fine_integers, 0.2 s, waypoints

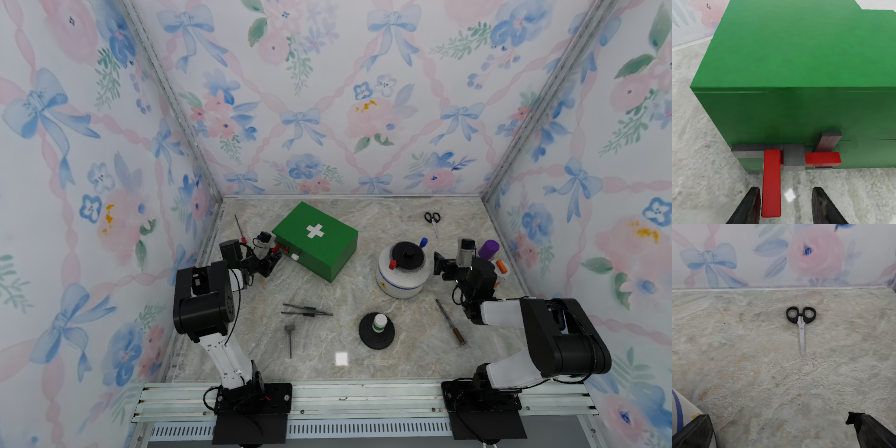R 393 -299 106, 94 3 -35, 3 -100 -3, 92. L 432 294 58, 70 -53 -48, -59 -80 2, 35. Camera -94 95 902, 61 -2 -79, -1 -100 1
39291,-29901,10578,-25485,-68,-17690,9220,43209,29436,5775,23239,-7460,13718,3480

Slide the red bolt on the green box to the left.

39292,-29901,10582,-25484,-68,-17692,9220,43914,29904,6052,23503,-7292,14080,3355
